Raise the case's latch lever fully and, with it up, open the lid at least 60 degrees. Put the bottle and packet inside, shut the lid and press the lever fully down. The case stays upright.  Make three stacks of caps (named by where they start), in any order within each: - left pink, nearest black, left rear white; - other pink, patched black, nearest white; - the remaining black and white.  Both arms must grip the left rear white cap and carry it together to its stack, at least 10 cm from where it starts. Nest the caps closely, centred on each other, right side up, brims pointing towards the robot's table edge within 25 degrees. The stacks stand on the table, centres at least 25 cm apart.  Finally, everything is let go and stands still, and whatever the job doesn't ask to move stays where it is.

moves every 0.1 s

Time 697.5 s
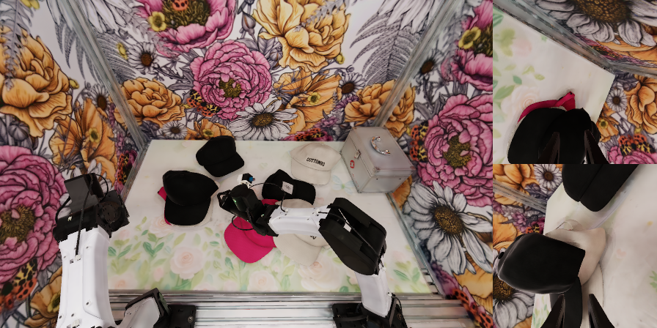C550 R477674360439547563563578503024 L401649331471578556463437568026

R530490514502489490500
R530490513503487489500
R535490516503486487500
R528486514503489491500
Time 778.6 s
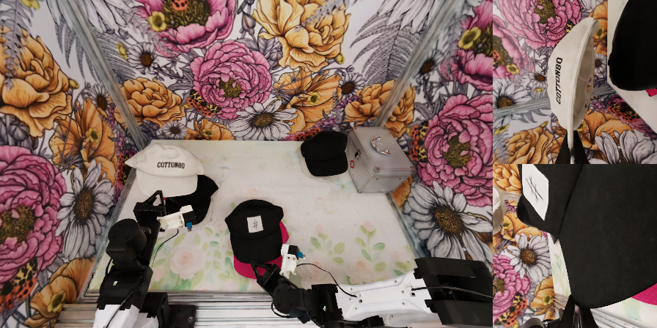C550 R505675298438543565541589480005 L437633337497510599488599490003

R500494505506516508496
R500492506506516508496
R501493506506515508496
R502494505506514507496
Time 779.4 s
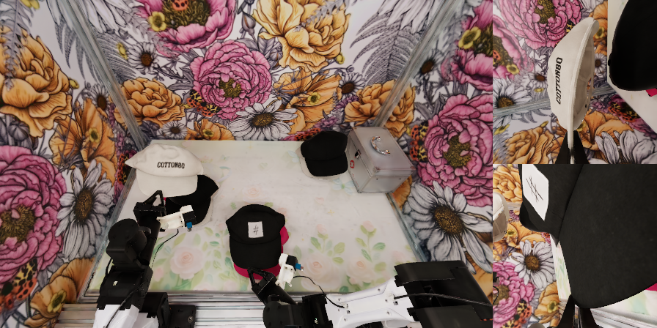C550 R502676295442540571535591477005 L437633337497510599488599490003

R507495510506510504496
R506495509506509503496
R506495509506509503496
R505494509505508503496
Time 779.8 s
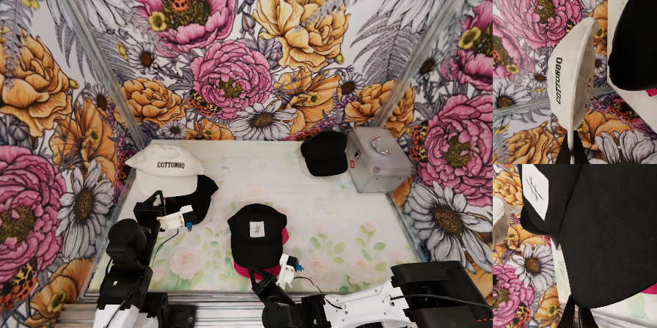C550 R503676296444539573534591477005 L437633337497510599488599490003

R504493508505507503496
R504493506504505503496
R503496504503504502496
R502498502
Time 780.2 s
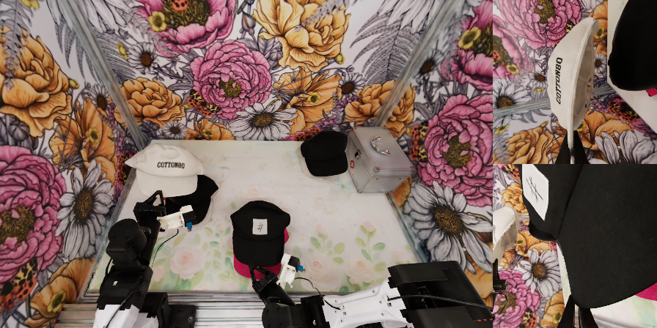C550 R503674297446534577529593479005 L437633337497510599488599490003

R502501501
R501502500
R501502500
R501502500
R501502500
R501502500
R501502500
R501502499
R501502499
R501502499
R502509499499499498496
R503514499498498498496
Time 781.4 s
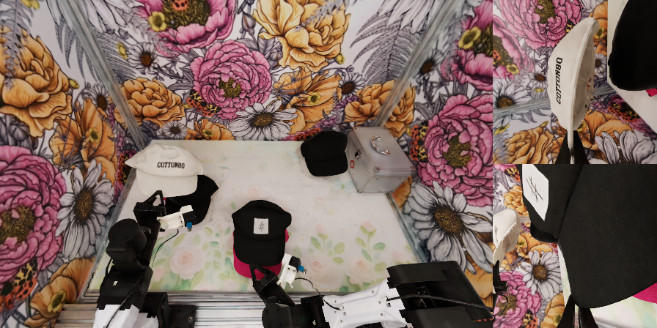C550 R504674298447533578529594480005 L437633337497510599488599490003

R503517499
R500515499
R498511499
R497508500499500503496
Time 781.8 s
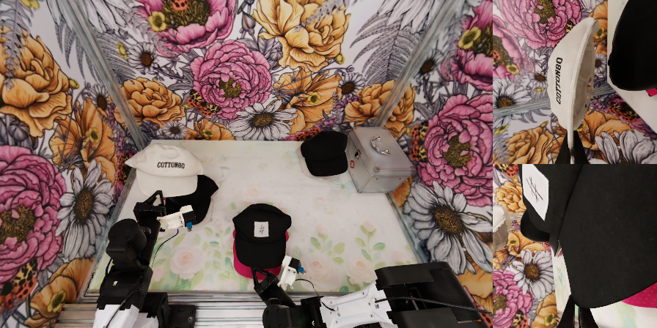C550 R505680297447536577533592479005 L437633337497510599488599490003

R498507500499500503496
R498507501499500503496
R498507501499500503496
R498506500
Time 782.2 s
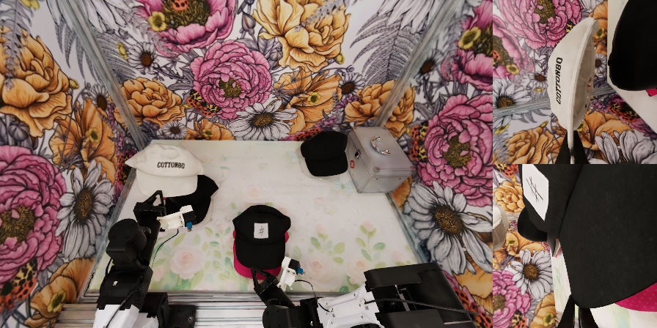C550 R505682297447536577532592479005 L437633337497510599488599490003

R498503500
R499502500
R500502500
R500503500
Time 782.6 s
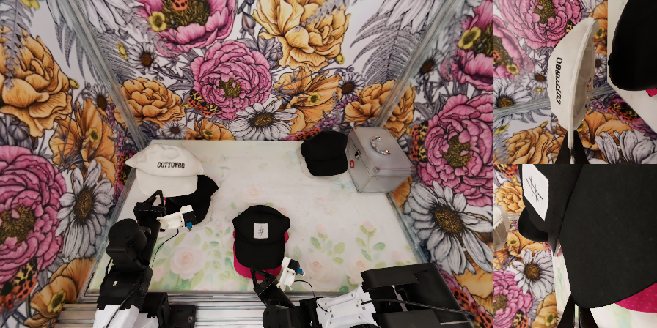C550 R505682297447535577531593479005 L437633337497510599488599490003

R500502500
R500502500
R500502500
R500502500
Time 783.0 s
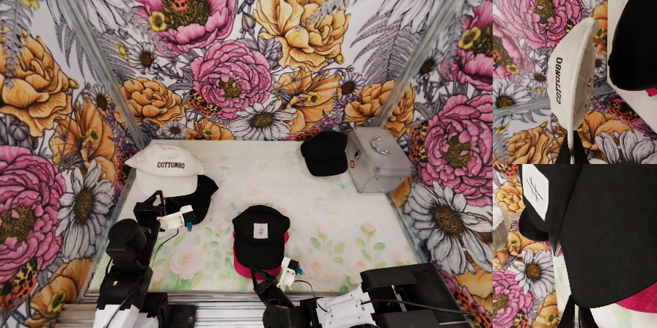C550 R505683297446535577530593479005 L437633337497510599488599490003

R500502499
R500502499
R500502499
R500502500
R500502500
R503499501499500499519
R505497502499500499519
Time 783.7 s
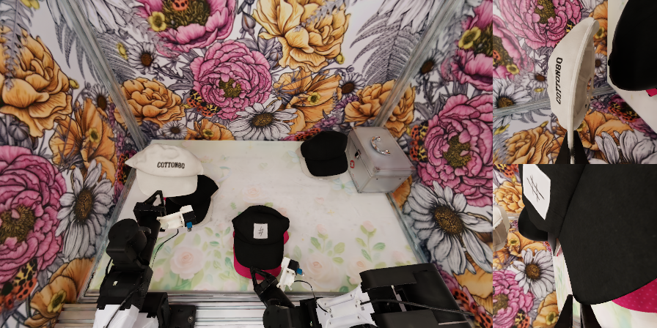C550 R505683297446536576531593478016 L437633337497510599488599490003

R510492500501499497515
R514486498504499496500
R517485489508496491500
R520488480512494485500
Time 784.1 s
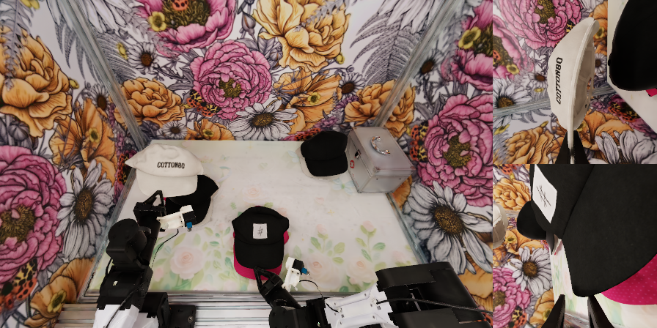C550 R508682294445537574535591480023 L437633337497510599488599490003

R519477485512495484500 L511498495500500499498
R519464497511498484500 L521496490500501498498
R518455508510501486500 L528495486500502496498
R516452511508501485500 L525493483499499495498
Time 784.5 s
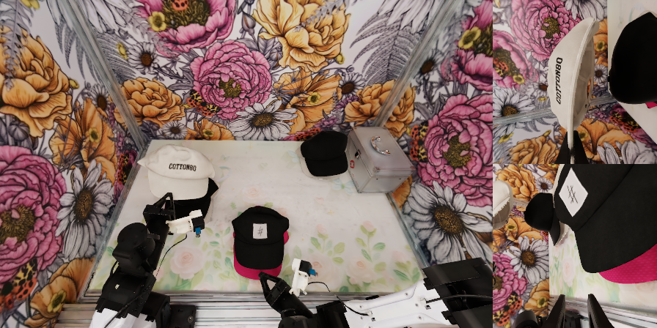C550 R511673290443538573544589487023 L445632335504509599488599491003

R518456514507500483500 L522493483498496495498
R520458516507500482500 L522490482499495494498
R518469512506499484500 L510491486500493495498
R520474515505497482500 L509493486499491495498
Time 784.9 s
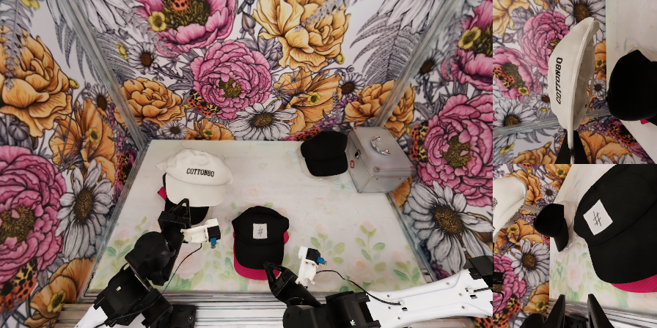C550 R515659294447541574551585490023 L458631329512510599492599491003

R525476519504497479500 L513495486499491495498
R528470523504496479500 L525495483499494494498
R520474515503496484500 L512495489499493495498
R522484515503495483500 L508496490500491494498
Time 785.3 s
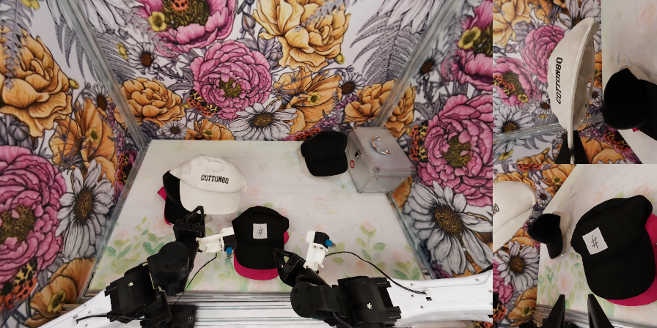C550 R522652300453549574565575492023 L468631323514512598494599488003

R524492517503494480500 L511497489501492493498
R529490523503494480500 L526500483501496493498
R520486516503494486500 L517499489501495494498
R518486515503493486500 L515500490501494492498
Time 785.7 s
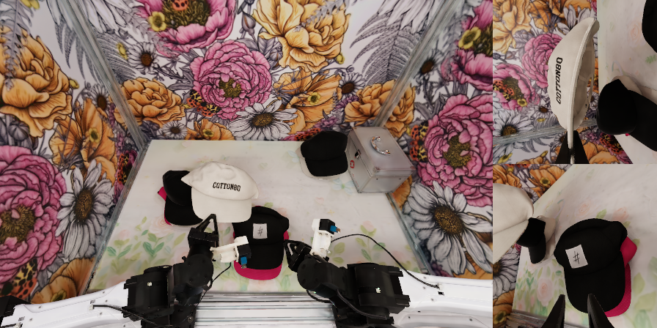C550 R529653307461556573578563493023 L478634319515514598494599487003

R520489516503493484500 L516501490502494491498
R526489523503494483500 L525504485502497490498
R518487516504494488500 L518502490501497492498
R517487515504493488500 L517504490501496492498
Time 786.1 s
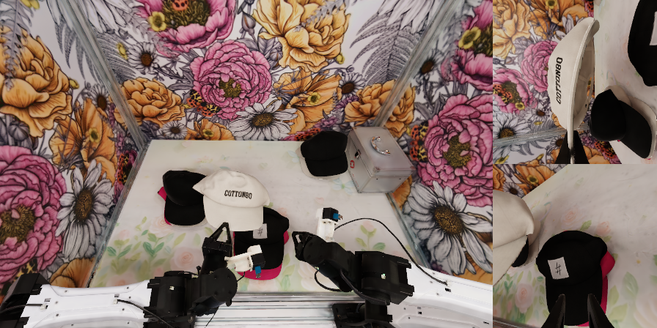C550 R537653313468562571586550495023 L486638314517514598498599487003

R519487517504492486500 L519505489501496490498
R525485524504493484500 L526511486501497491498
R517484517504493489500 L518509490501497493498
R515485515504492488500 L517510490502497493498
